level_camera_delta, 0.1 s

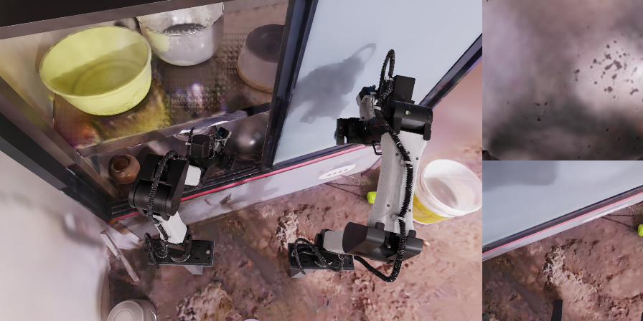R 328 604 428, 1 89 46, 100 1 -3, 94. L -40 855 540, 50 50 71, 82 0 -57, 94. Camera 909, 2 87 49, 100 -2 0

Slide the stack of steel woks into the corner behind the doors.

L520497520502503498500
